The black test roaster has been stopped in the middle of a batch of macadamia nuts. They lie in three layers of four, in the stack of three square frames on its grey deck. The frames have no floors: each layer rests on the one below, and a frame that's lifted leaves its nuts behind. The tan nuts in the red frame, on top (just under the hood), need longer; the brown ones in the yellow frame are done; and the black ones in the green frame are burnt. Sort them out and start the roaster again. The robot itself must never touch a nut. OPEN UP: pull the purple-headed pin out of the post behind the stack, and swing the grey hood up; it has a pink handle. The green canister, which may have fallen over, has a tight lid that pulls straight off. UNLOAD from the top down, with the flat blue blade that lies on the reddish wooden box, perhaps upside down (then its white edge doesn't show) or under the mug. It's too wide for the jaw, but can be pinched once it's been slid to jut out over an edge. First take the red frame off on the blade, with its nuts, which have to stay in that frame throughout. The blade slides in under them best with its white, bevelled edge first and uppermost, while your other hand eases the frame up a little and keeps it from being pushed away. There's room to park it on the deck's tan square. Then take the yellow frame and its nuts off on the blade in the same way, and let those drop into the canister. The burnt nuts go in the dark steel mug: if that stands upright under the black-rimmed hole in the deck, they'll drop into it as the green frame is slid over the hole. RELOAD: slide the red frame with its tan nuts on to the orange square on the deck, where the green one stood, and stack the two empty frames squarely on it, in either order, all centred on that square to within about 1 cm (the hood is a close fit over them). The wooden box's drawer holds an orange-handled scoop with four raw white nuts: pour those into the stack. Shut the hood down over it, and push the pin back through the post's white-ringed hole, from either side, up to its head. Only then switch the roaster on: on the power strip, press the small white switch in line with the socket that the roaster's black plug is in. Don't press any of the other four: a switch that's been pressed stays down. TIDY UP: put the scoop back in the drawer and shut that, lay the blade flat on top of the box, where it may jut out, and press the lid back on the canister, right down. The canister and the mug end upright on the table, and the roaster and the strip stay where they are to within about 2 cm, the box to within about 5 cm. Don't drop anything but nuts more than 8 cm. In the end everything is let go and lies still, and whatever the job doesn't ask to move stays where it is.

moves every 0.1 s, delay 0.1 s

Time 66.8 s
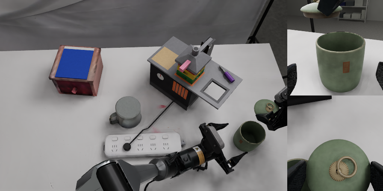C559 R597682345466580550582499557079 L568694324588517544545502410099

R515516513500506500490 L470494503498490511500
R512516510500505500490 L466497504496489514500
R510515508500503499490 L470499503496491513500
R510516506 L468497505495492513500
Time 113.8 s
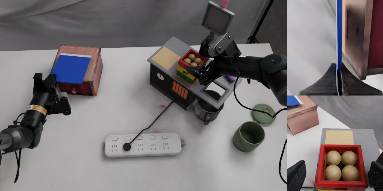C559 R537655370436554555565500576081 L424676370510518598497598482004

R496512507 L507492497500502500497
R500506505 L515483494500504499497
R502502503 L528483489501507499497
R502501502 L539489485500510499497
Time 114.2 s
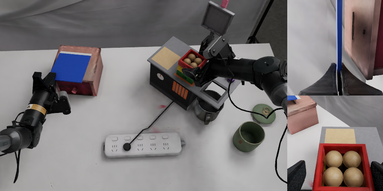C559 R536658371436554555565500576081 L426671369511515598498599485004

R502501502 L545495482500512499497
R502501502 L532498487500509500497
R502501502 L531496487501508499497
L535494485502509499497
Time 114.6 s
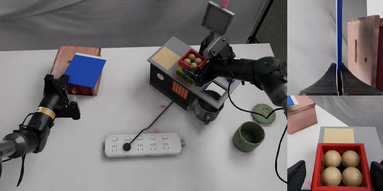C559 R536658371437554556566500575081 L437670365521516597497599485004

L541493482502511499497
L530495487501508499497
R500500500499499500474 L530495486501508499497
R499500500499499500474 L534494483501510499497
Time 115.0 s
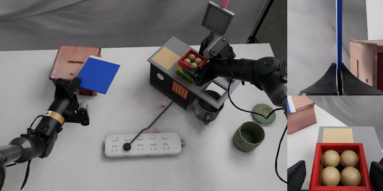C559 R536658372437554556567500575069 L449668361530514594496599487004

R499500500500500500486 L541494480502512499497
R500499500500500500493 L531495485502509499497
R500500500500500500493 L531495485502509499497
R500500500500500500493 L534494483502510499497
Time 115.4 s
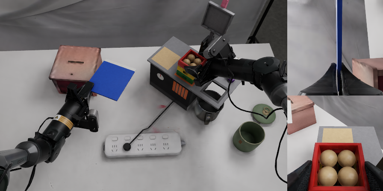C559 R536658372437554556567500575063 L459666356540512591495599489004

R500499500 L541493480502511499497
L530495485501509499497
R501498500499500501490 L531494485501509499497
R501496500498500502490 L534493484502509498497
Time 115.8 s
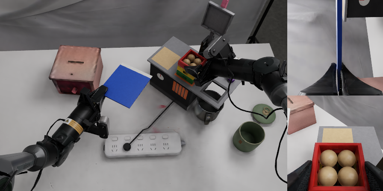C559 R536658372437554556567500574063 L470664351549510587495600492004

R502495500497500503490 L541492481502511498497
R502495500498499502490 L530493487502508499497
R500494499498499502490 L529492489502507498497
R502493500498499503490 L533490490502507498497
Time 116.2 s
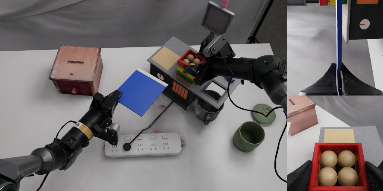C559 R535658372436555554566503575063 L481664346558508581495600493004

R503492500497500503490 L536488490503508497497
R503492500498500502490 L529490493502506498497
R503493500 L524495499501504498497
R503495500 L521498504501503499497
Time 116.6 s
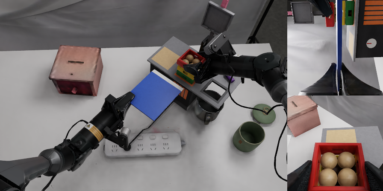C559 R535657372435555552566507575063 L490660343564504577497600497004

R504495500 L520500506
R504496501 L516501506500502500497
R503496501 L513503507
R503496500 L511504508
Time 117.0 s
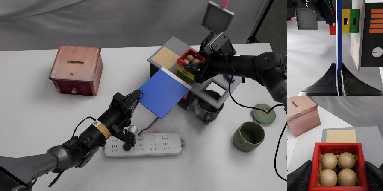C559 R536657372435555552566507575063 L495659345566502575498600499004

R502497500 L511505508
R501498500 L511505507
L510505508
L509504507
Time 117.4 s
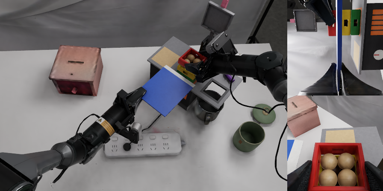C559 R536656372435555552566507575063 L498659347566502575498600499004

L506504505
L505504503
L504504503
L504504502
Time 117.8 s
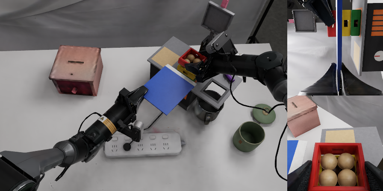C559 R536656372435555552566507575063 L499659348566502575498600499004

L503504502
L503504502
L503503502
L502502501
hold
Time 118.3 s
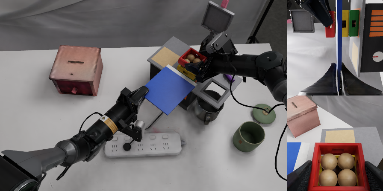C559 R536656372435555552566507575063 L499660348566503575497600498004

hold
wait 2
L502498503
L504497506500499500497
L505497507
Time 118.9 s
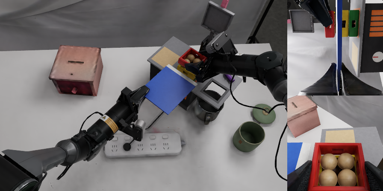C559 R536656372435555552566507575063 L500660349566503575497600498004

L506498507
L506500506
L506500506
L504501505
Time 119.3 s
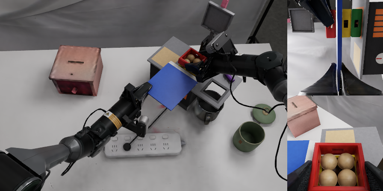C559 R536656372435555552566507575063 L502659352565503576498600498004

L504502504
L503503503
L502504502
L501504501
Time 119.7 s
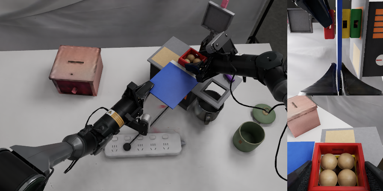C559 R536656372435555552566507575063 L503661353565504576497600497004

L501503501
L501503501
L502503502
L503503503
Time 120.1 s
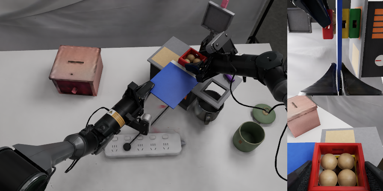C559 R536656372435555552566507575063 L504661354565503576498600497004

L504503504
L505502505
L505502505
L506502506
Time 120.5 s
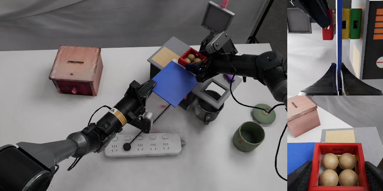C559 R536656372435555552566507575063 L505661355565503576498600498004

L507502507
L508502508
L508502509
L508502509
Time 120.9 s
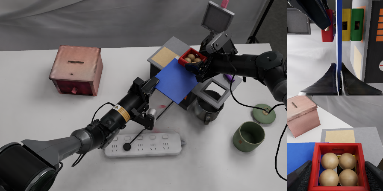C559 R536656372435555552566507575063 L508661358565503576498600498004

L509502510500500500497
L510502510
L510501511
L510500510
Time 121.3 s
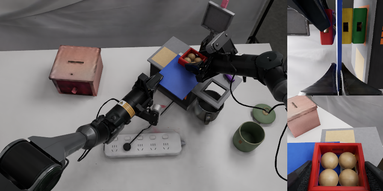C559 R536656372435555553566507575063 L511661362565502576498600499004

L508500509500500500497
L507500508
L506500507
L506500506
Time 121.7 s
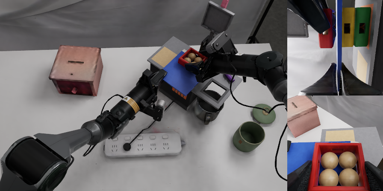C559 R536656372435555553566507575063 L513661365565502576498600499004

L505499505
R500501500503500498490 L504499504
R499501500506500496490 L504499504
R500501500505500496490 L503499503
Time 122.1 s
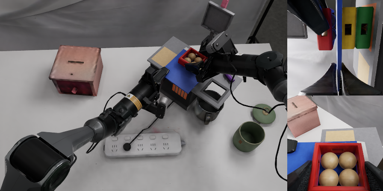C559 R536656372435554553566505575063 L515661367565502576498600499004

R500502502503501498490 L501499501
R498502501
R498503501
R498503500
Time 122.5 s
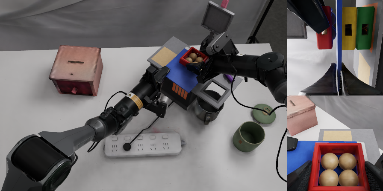C559 R537656372436554555566501575063 L515661367565502576498600499004

R497503500
R498502500
hold
hold
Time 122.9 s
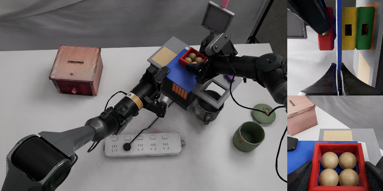C559 R536656372436554555566502575063 L515661367565502576498600499004

hold
hold
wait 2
R500500500500500500516
R500500500500500500516
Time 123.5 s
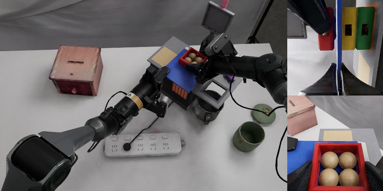C559 R536656372436554555566502575067 L515661367565502576498600499004

R500500500500500500511
R500502500
R500502500
R500502500
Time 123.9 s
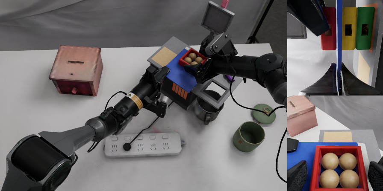C559 R536656372436554555566501575077 L515661367565502576498600498004

R500502500
R493497499500500499500 L492495499
R486492497500500498500 L484490498
R473492500498500496500 L472491499
R465494504497500494500 L464492503
R463496514494500492500 L462493511
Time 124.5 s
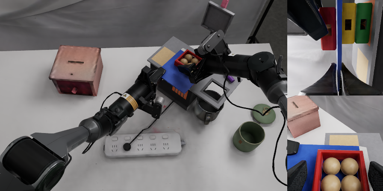C559 R528653371437556554565500576077 L509661366565505576497600496004

R465501521491501490500 L465494517503500498497
R478506518491502491500 L476494514503501498497
R480509519490502491500 L479494517503501498497
R478509523490501491500 L479495521502501498497
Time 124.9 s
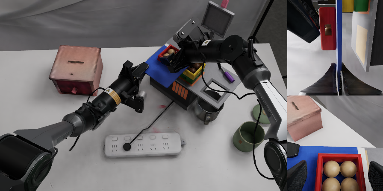C559 R517652378443565550565499576077 L498661371564505577497600497004

R484507519492501493500 L486494517502502498497
R490514517494501495500 L487500520502501498497
R494519520496501496500 L490506523
R500519518498501498500 L496508519
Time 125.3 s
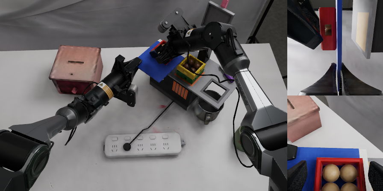C559 R511654385447571547565499576077 L493663377565505576497600496004

R505519512498502498500 L500505512502501499497
R507515508 L504499507503501498497
R508511507 L506496505504502498497
R508510508 L507497504504502498497
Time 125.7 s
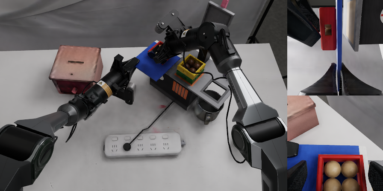C559 R510659387448572545566501575077 L492667380564507577496600495004

R509511508 L507498503504502498497
R510513509 L507498503504502498497
R510515509 L508497504504502498497
R509515508 L507497504504501497497
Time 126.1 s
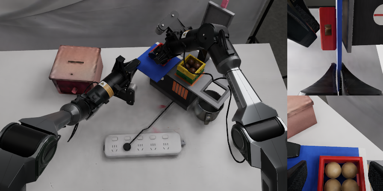C559 R511661388448572546565499576077 L493671381564508576495600494004

R508515507 L507496504504501497497
R508512506 L506494503504501497497
R507511506 L504494502503501497497
R507510506 L504496502503501498497
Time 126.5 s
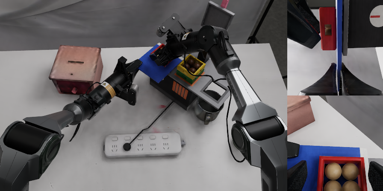C559 R512664389448572546565499576077 L494672382565507576495600495004

R507512505 L503499502503501498497
R507513505 L503501502503501498497
R506512505 L503501502503500498497
R506507504 L502500502
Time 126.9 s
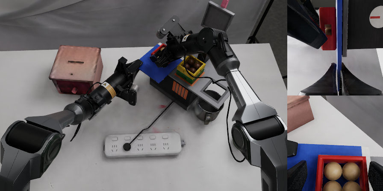C559 R512666389448572546565499576077 L495673382565505576497600496004

R506506504 L502499501
R506505504 L502499501
R506504504 L502499501
R506504504 L501499501
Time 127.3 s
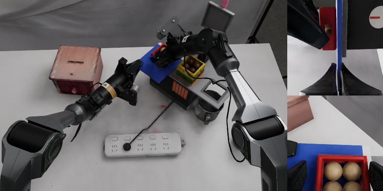C559 R512667389448572546565499576077 L495673382565505576497600497004

R505503503 L501499501
R503503502
R501502501
hold
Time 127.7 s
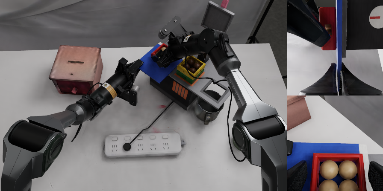C559 R514668390449572546566499575077 L495673383565504576497600498004

hold
hold
hold
R500499500500500500488
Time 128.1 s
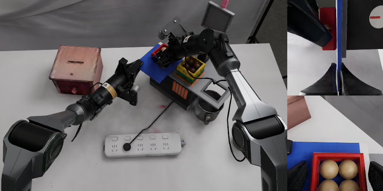C559 R514668390449573546566499575077 L495673383565504576497600498004

R500499500500500500488
R500499500500500500493
hold
hold
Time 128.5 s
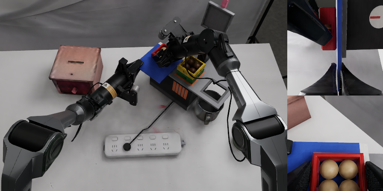C559 R513668390449573546566499575066 L495673383565504576497600498004

hold
L494499495
L488498490
L483499485499500501497
L481498483
L479498483
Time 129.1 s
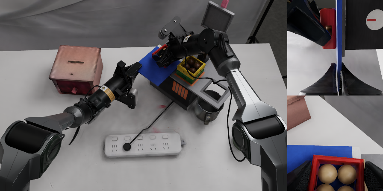C559 R513668390449572546566499575066 L493673379565504576497600497004

L480498483
L481499482499500501497
L481499482
L486498487
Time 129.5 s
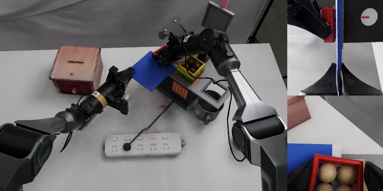C559 R513668390449572546566499575066 L488673374565505576497600496004

L488499488
L488499488499501501497
L488499488
L491499491
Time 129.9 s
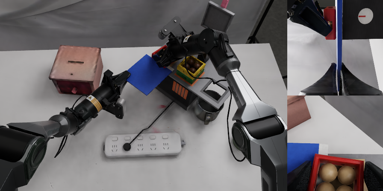C559 R513668390449572546566499575066 L484673370565506576496600496004

L492499492
L492499491
L491500490
L491501490499500502497
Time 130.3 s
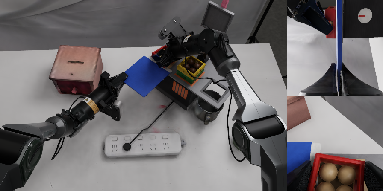C559 R513668390449573546566499575066 L483672368565505576497600496004

L491501490
L493502492
L495502495
L496502496
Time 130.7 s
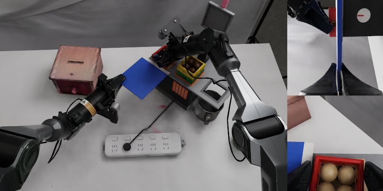C559 R513668390449573546566499575066 L481671367565505576496600496004

L496503496
L496504496
L496504496
L497504497
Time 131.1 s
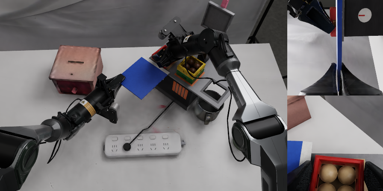C559 R513668390449573546566499575066 L481671366565506576496600496004

L499503498
L499502499
hold
hold
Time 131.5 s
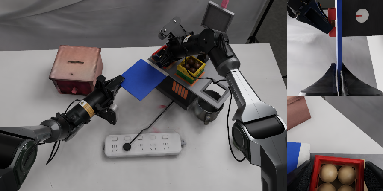C559 R513668390449573546566499575066 L480672365565506576495600495004

hold
hold
R500500500500500500512
R500500500500500500512
R500500500500500500507
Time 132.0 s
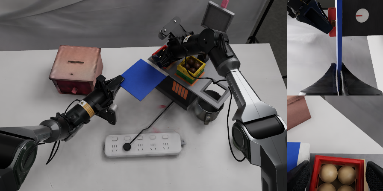C559 R513668390449573546566499575074 L480672365565506576495600496004

hold
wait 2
R500490498
R500480497
R498471491500499501500
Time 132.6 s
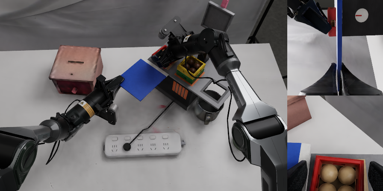C559 R513666390448572546566500575077 L480672365565507576495600495004

R496467485
R497467480502500501500
R498465477503500502500
R507474476504500503500
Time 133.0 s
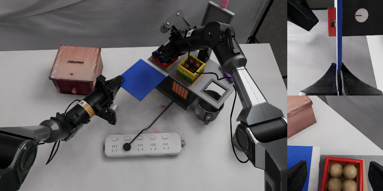C559 R514656385448572546566500575077 L480672365565507576495600495004

R513483477505500504500
R516491479506500505500
R520494482506501505500
R521495484507501505500
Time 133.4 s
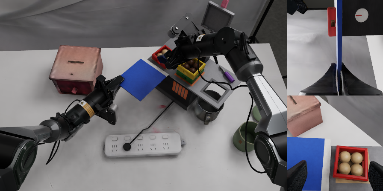C559 R519653377445568548566501575077 L480672365565507576495600495004

R520496483507501505500
R521497485506501505500
R521497486506500505500
R521499490505500504500
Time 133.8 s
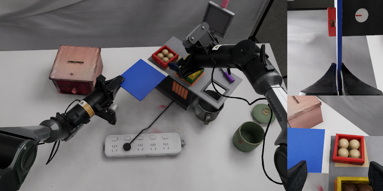C559 R527653371441563551566501575077 L480672365565507576495600495004

R520500492505500504500
R519502495504501503500
R520504496504501503500
R519505498504500503500
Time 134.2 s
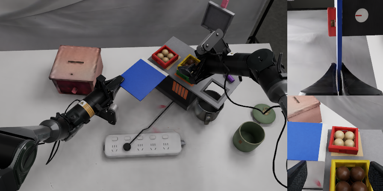C559 R533654369439559553566501575077 L480672365565507576495600495004

R519506499504500503500
R513508500503500502500
R506512501
R498516503
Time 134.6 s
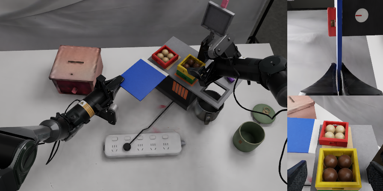C559 R539656370438555556566499575077 L480672365565507576495600495004

R492519505
R491522506
R490523507
R491516503 L506499490
